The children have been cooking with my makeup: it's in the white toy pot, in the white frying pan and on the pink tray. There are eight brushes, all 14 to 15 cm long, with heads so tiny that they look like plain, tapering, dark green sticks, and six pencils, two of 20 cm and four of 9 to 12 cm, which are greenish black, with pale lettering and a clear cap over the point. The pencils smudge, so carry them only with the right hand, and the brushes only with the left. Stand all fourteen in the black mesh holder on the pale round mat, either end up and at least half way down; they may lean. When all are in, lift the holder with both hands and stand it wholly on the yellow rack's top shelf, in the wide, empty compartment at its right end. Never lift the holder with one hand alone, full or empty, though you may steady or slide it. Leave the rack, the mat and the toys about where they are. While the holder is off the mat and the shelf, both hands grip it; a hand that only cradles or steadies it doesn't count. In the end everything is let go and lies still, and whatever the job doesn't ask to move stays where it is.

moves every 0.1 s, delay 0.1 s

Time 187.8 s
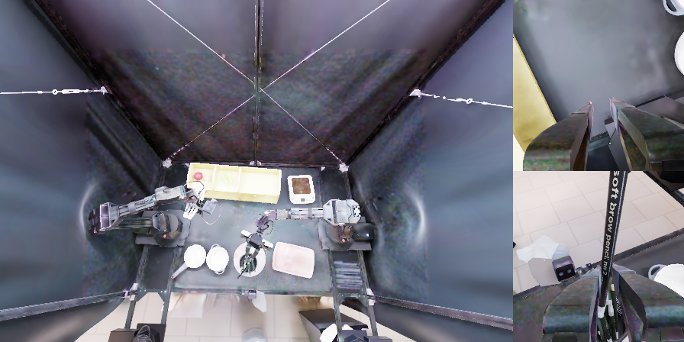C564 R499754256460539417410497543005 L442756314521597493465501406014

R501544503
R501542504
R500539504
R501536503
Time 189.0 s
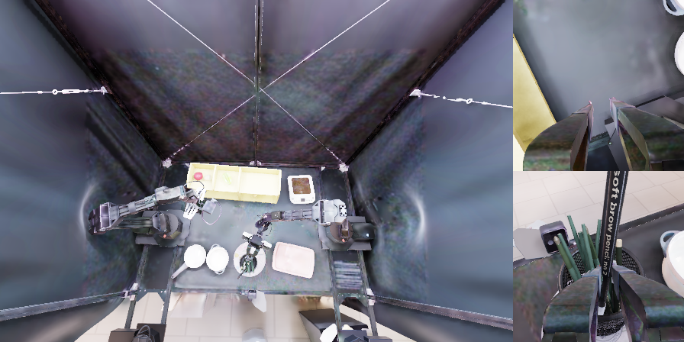C564 R499777258459539417410497543005 L442756314521597493465501406014

R502515500
R502513500
R502510500
R502508500500499498514
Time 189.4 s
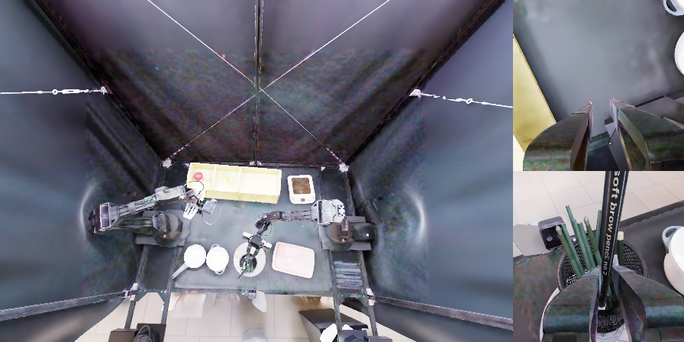C564 R499779258460539417410497543005 L442756314521597493465501406014

R502508500500499498512
R501507500500499498508
R501507500
R501504499
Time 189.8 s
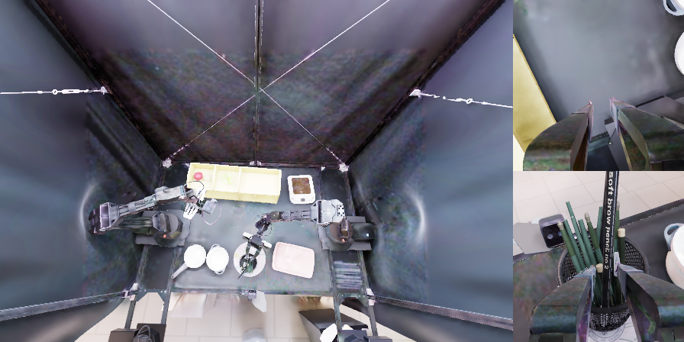C564 R500781258460540417409498542016 L442756314521597493465501406014

hold
hold
hold
hold
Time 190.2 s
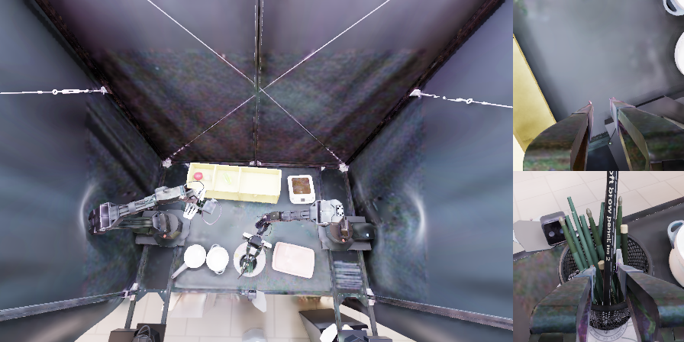C564 R500781258461540417409498542016 L442756314521597493465501406014

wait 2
R502495505 L505500496499496500500
R504490510 L508501490497493500500
R506477514500502498500 L514501482495488499510
R508464516499504497500 L518500477493486499510
R507468510499504498500 L516499481495489499506
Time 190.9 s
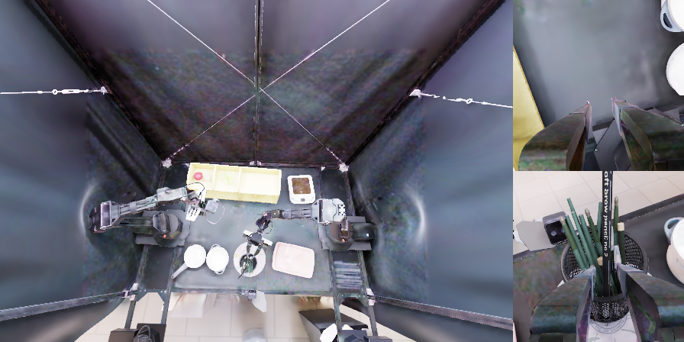C564 R501778261461541417410501543016 L444757311522597491478496403020

R506468505499505496508 L515499482495490499500
R505465501499508493508 L516498481495488498500
R504464499500508493500 L516499481495489498500
R504470498499511492500 L518498478494487498500
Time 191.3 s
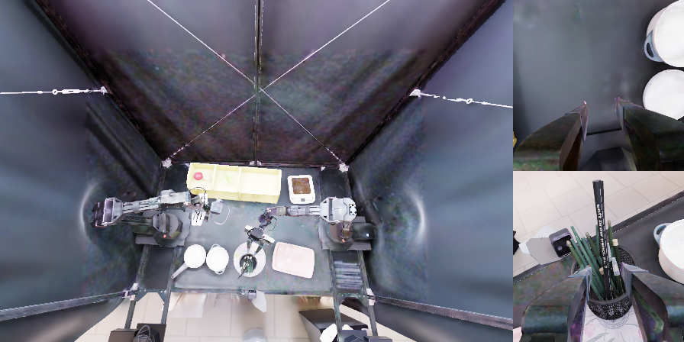C564 R502765264456543421415511552023 L450757304524596488496488401023

R504476496499513490500 L521498475493484498500
R505483494499515488500 L522498472492482498500
R505490494499515487500 L523498471492482498500
R505493495499516487500 L523498471492482498500
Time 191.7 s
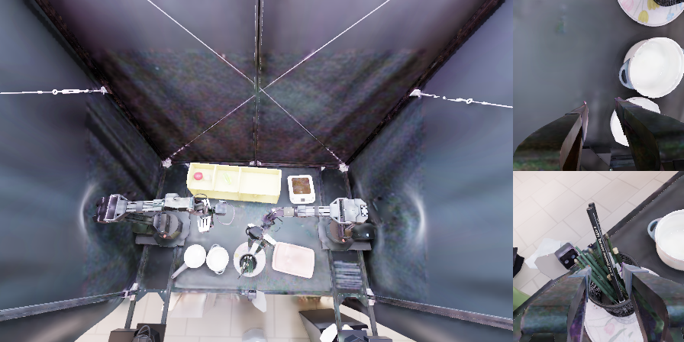C564 R502758264450547427427523565023 L456758296528595485517480403023

R506494495499516487500 L523498471493482498500
R506496495499516487500 L523497471493481498500
R506498496499516488500 L523498472493482498500
R505499497499517488500 L523498472493482497500
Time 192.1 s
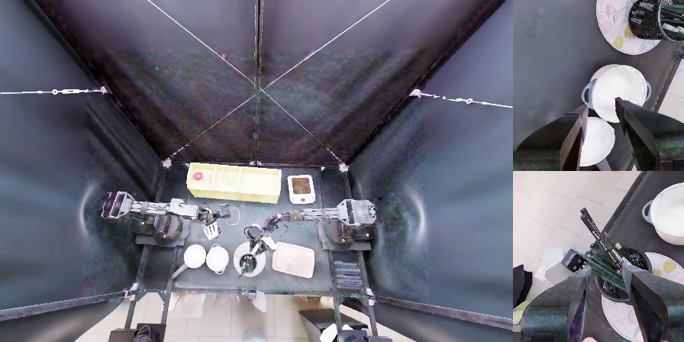C564 R503755263444555439451538579023 L465758285532593483544469416023

R505500496499517488500 L523497472493482497500
R505500496499517489500 L523497472493482497500
R506501497500517489500 L523497472493482497500
R505500497500517490500 L523497472493482497500
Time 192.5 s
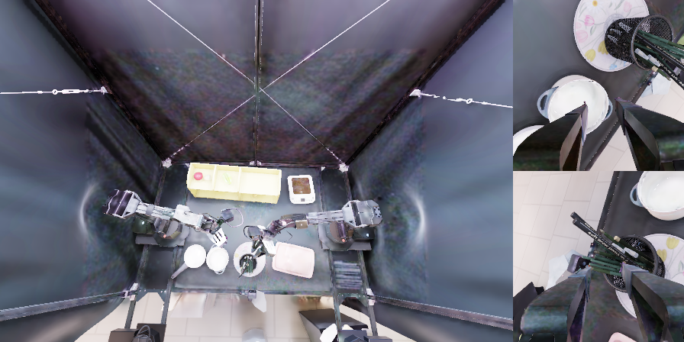C564 R504755262441563450479547585023 L472759276538591483564461434023

R505500497500517491500 L523496472493482497500
R504499497500517492500 L523496472493482497500
R503497497499517492500 L523496472493482497500
R502495497499516493500 L523501473494483497500
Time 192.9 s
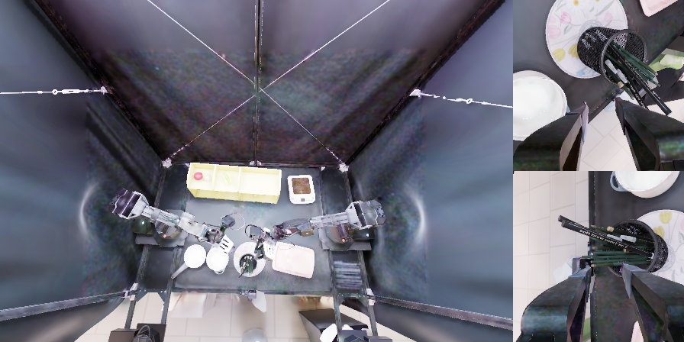C564 R506756261440570461504552586023 L479759268542589484577456454023

R501493498499516493500 L522506473494483497500
R501493497499515494500 L516517480496489497500
R501494497499513495500 L510527487498495497500
R500494497499510497500 L504530494500498497500
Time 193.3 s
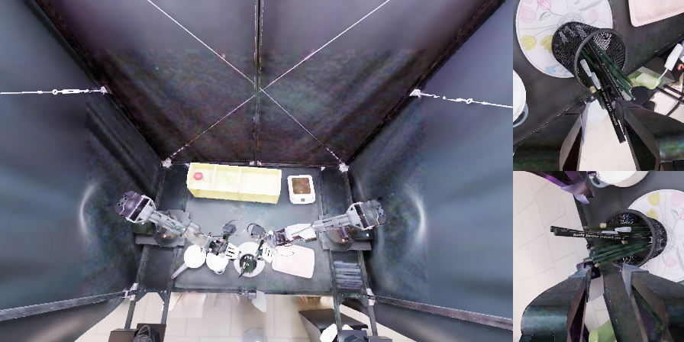C564 R507755261442576472533553578023 L487765259547587486584451475023

R500494497498512496500 L500531497
R500494497497515495500 L498531499
R501495495496517494500 L497521499
R502498496496517493500 L497510499
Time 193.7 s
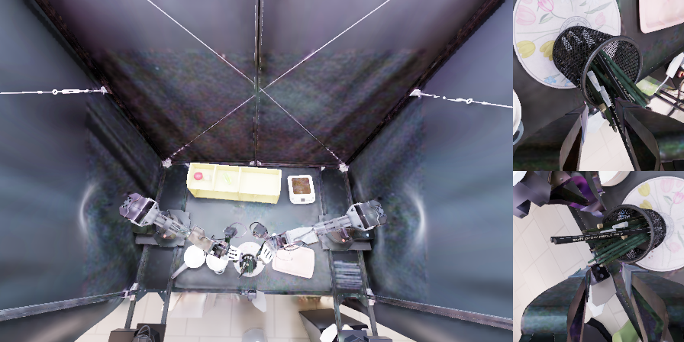C564 R508754261443579478550554568023 L488775259548587487584450477023

R501499495495516493500 L497502499
R501499496495516493500 L497501499
R501499496494516494500 L496500499
R501500496494516493500 L496500499
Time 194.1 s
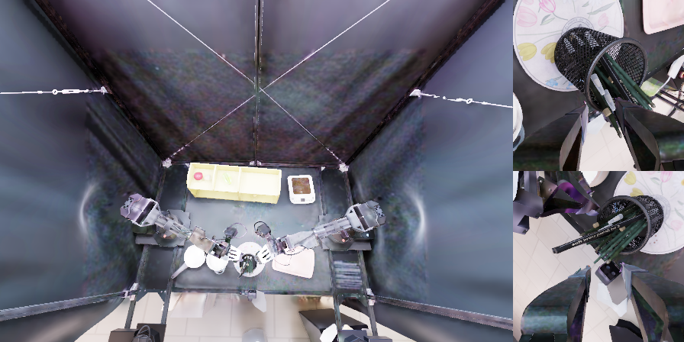C564 R509753260448584485572553545023 L488776259548587487584450477023

R500511496493516493500 L497499499
R501523495493515493500 L499497500
R500532497496510496500 L499497501
R501536497499504498500 L500498500
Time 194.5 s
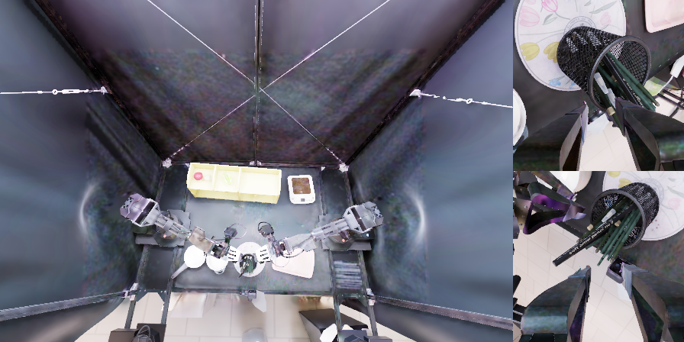C564 R509758259452587487583550524023 L487776259548587487583450476023

R501534498
R501529498501499499500
R501523498
R502520499
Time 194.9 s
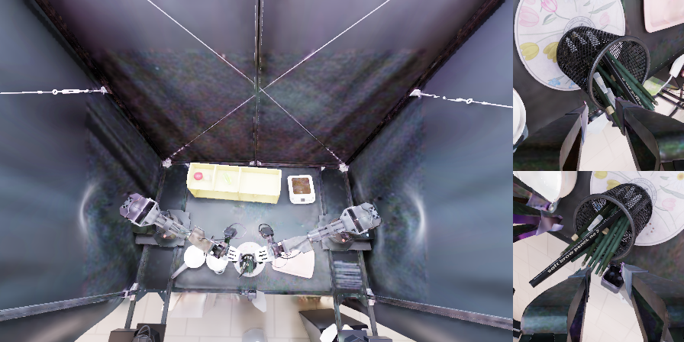C564 R509766259452587487584549522023 L487776259548587487583450476023

R502518499
R502516499
R501515499
R501514499
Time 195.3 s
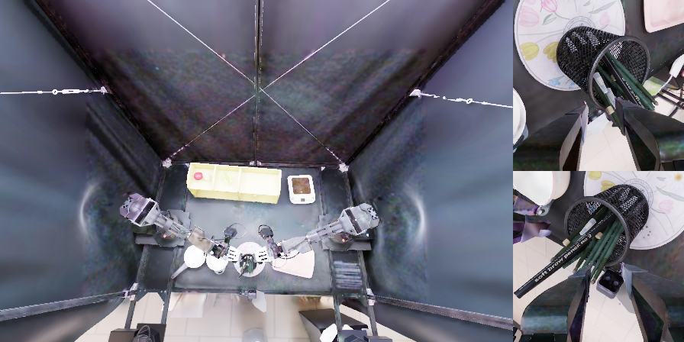C564 R509771259453587487584549522023 L487776259548587487583450476023

R501513499
R502513500
R502511500
R502508500
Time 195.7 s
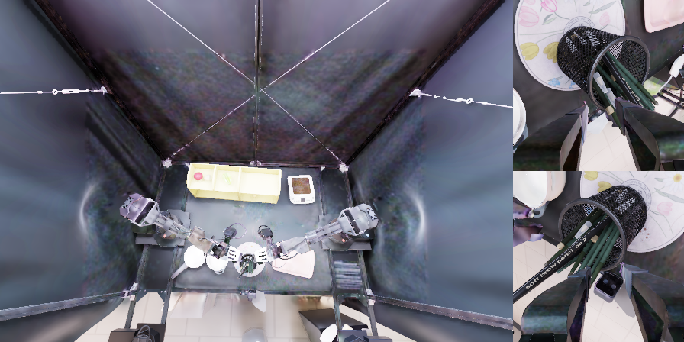C564 R509773259453587487584549522023 L487776259548587487583450476023

R502506500
R502505500
R502505500
R502505500
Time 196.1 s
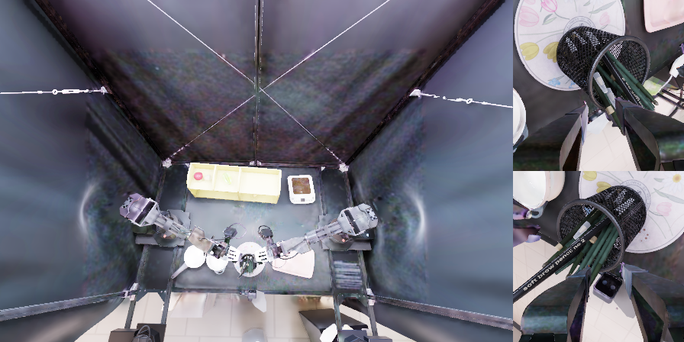C564 R509774259453587487584549522023 L487776259548587487583450476023

R501504499
R500502499
R501501498
hold
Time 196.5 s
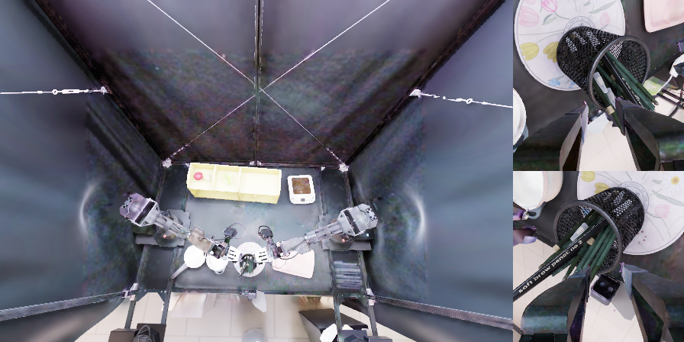C564 R509775259453587487584549523023 L487776259548587487583450475023

hold
hold
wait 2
R499506500 L500505500
R499511500 L501510500
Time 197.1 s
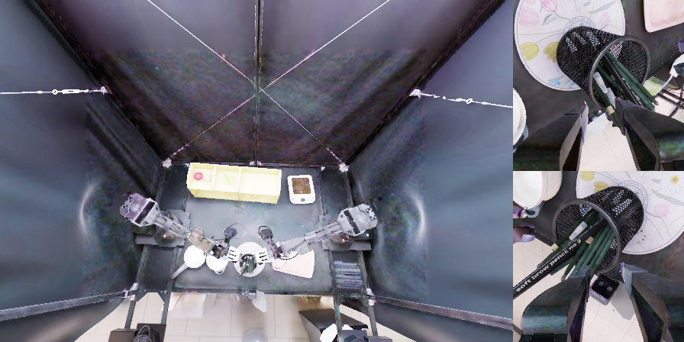C564 R509775259453587487584549523023 L487776259548587487583450475023

R498517500 L501516499
R498518500 L502520500
R498512500 L501515501
R498511500 L501514500
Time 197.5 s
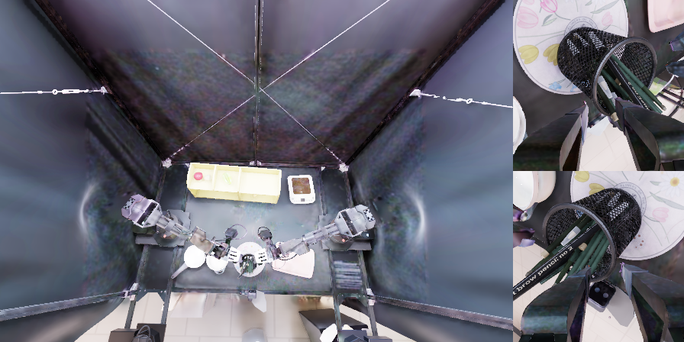C564 R509780258453587487584549524023 L488780258549586486582449475023

R498511500 L503513501
R497511500 L503513501
R498509500 L502511501
R498508500 L501511501
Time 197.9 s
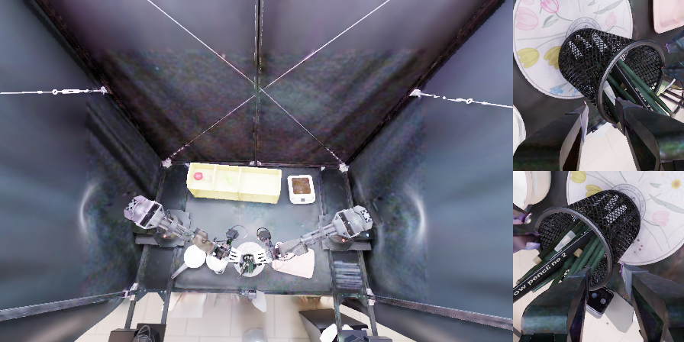C564 R508784258453587487584549524023 L488784258549586486582449474023

R498508500 L501510501
R498509500 L501511501
R498508500 L502510501
R499505501 L501507502
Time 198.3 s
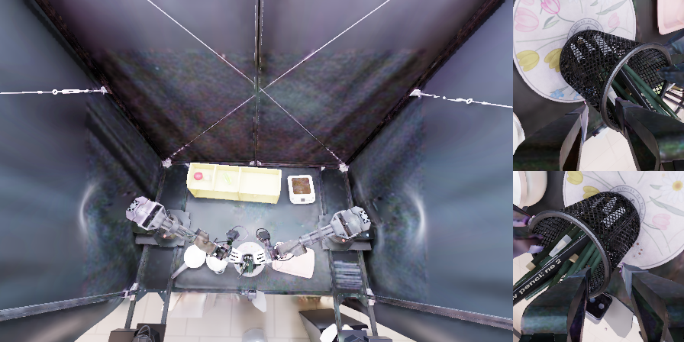C564 R507787258453587487584549524023 L489786257549586486582449475023

L500504502
L499503502
L499504502
L500503502
L500503502
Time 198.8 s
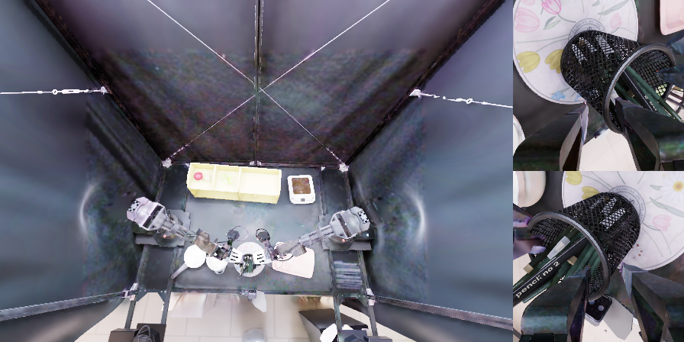C564 R507787258453587487584549524023 L489787257549586486583450475023

R500500501500501500476 L500501501500499501477
R500500501500501500476 L501500501499499501477
R500500500500501500489 L500501501500500501490
R501500500501500500492 L500501501500500501491
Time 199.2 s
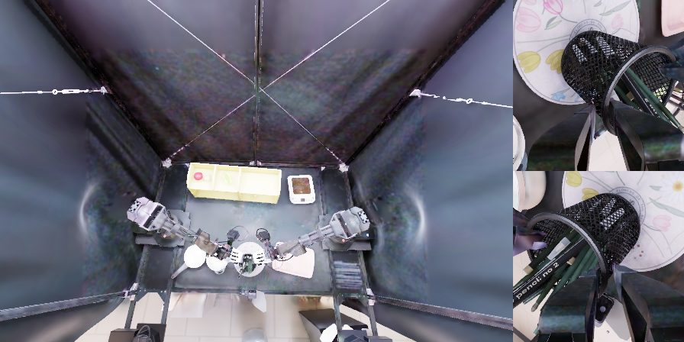C564 R507787258453587487584549522008 L489788258548586486583450476010

R501500500501499500492 L500500501500500500491
R501500499500499500492 L500500500500501500491
hold
hold
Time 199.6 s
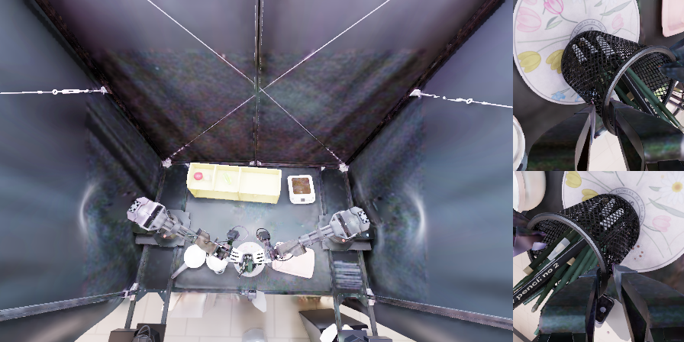C564 R507787258453587488584549522008 L489788258548586486583450476010

hold
hold
R501498499 L500497500
R501496499 L500495500
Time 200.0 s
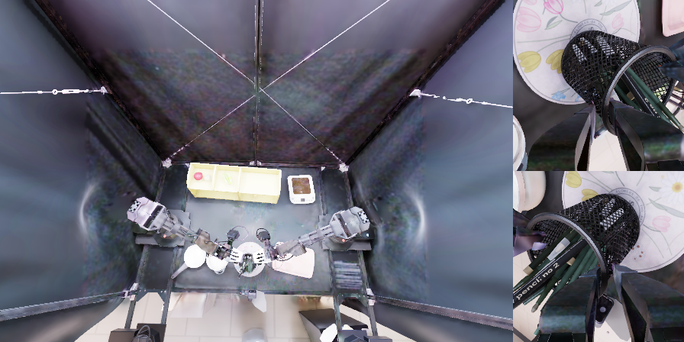C564 R507787258453587487584549522008 L489788258548587486583450476010

R501488501 L500489502
R501481502 L500482503
R501470506 L501471507
R501463509 L501464511
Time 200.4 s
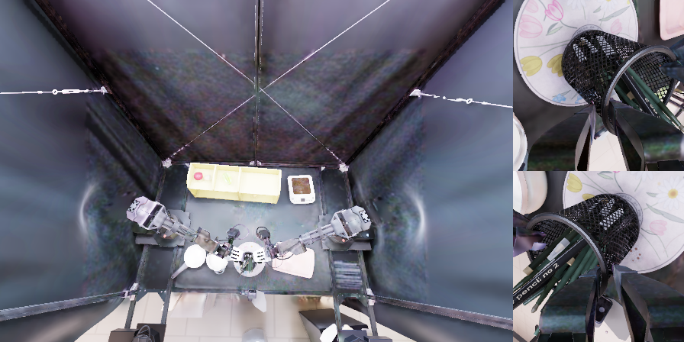C564 R507785260453588488584548523008 L490785260547587487584451475010

R502459517 L502460519
R503459523 L503458525
R504461530 L504461532
R504463533 L505463535
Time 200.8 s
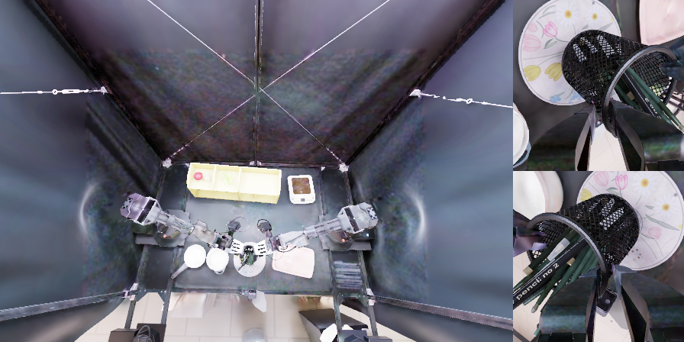C564 R508773268453588489584548523008 L491774268547587487583451475010

R504468534 L505468536
R504471533 L505470535
R503476526 L504476528
R503477527 L504476528
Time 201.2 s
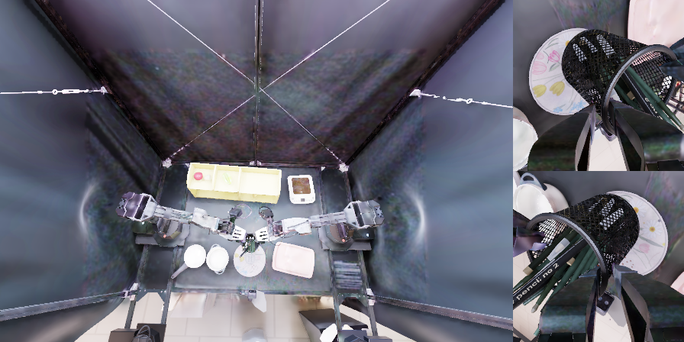C564 R510764283453588489584548524008 L493764282547587486583451474010

R503476529 L505474531
R502477527 L504476529
R502476529 L504475531
R503475531 L505474532
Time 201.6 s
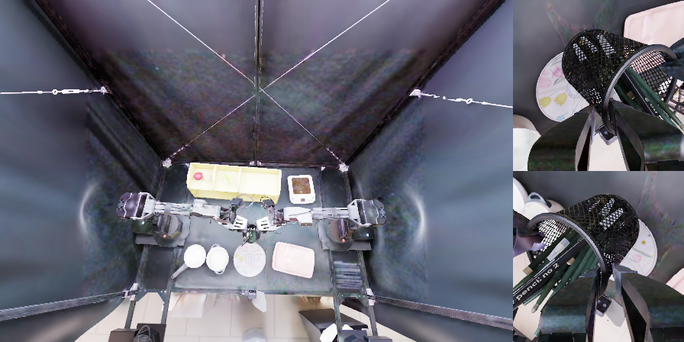C564 R511759292454588488585548524008 L494759291546587486584452474010

R503476529 L505476531
R503477530 L506475532
R504476532 L506475534
R503478530 L506477532
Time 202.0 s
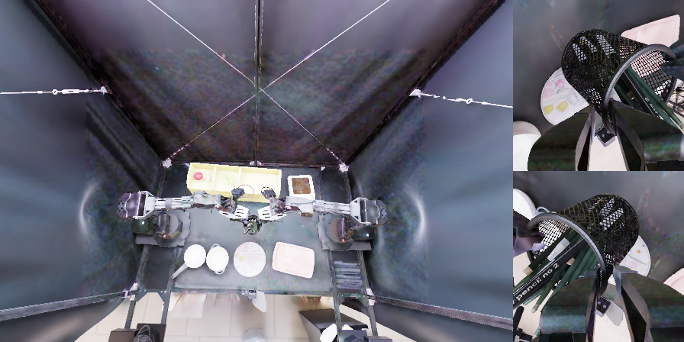C564 R513752304453588488584548523008 L495752303546587485583451474010

R503478532 L506478534
R504479534 L506477537
R503482531 L505480534
R502485534 L504484536
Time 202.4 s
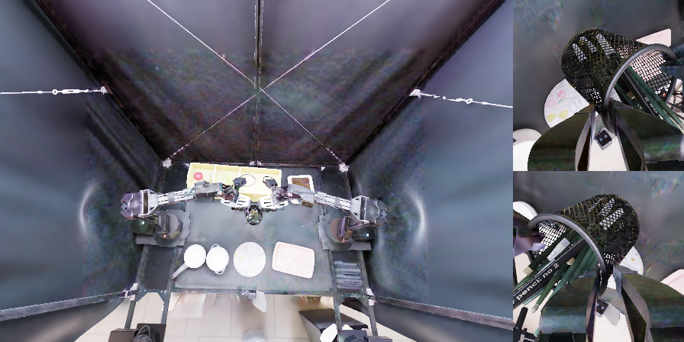C564 R514748313453588488584548523008 L497748312547587485583451474010

R502487537 L505485539
R501489532 L504488535
R502492534 L504490537501497498491
R503494538 L505492540501498498491
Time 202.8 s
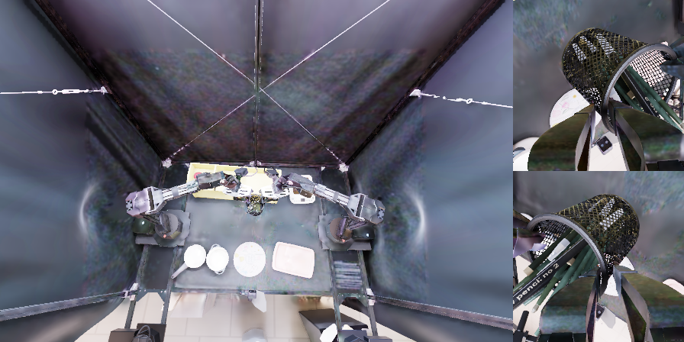C564 R516745324454588487585548524008 L498745323546587485583451474010

R502494532 L504492537501498498491
R502494535 L505492538501498498491
R502495539 L505493541
R502495533 L504493537500497498491
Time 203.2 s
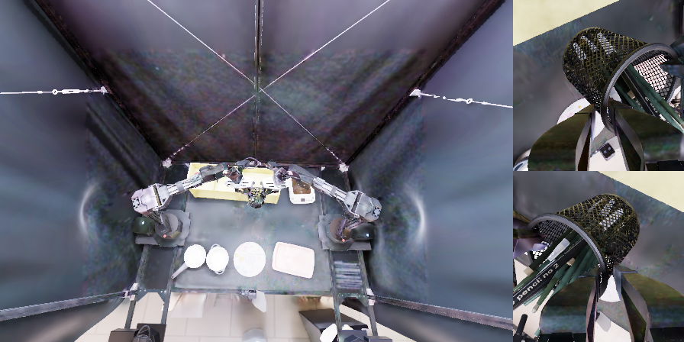C564 R517746335454588487585547524008 L500746334546588485583452473009

R502493535 L504492539500497497491
R502493538 L505491542501498497491
R501493534 L503491538501497497491
R501494533500502503493 L503491537501497497492
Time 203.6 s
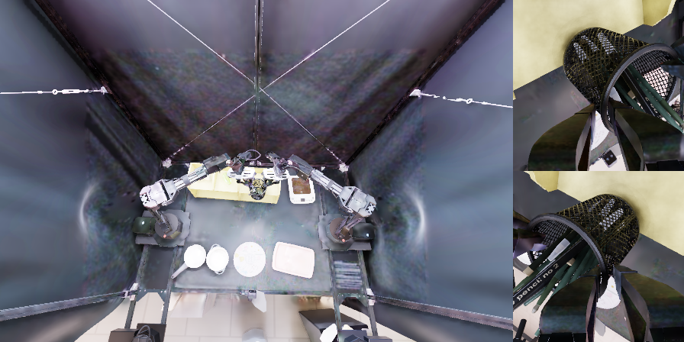C564 R519746346455588487585547524008 L501746345546588484583452474009

R502494533 L503491536501498498492
R501494531 L503491534501498497492
R501495526 L502493529501497497492
R500497521 L502496525501497497492
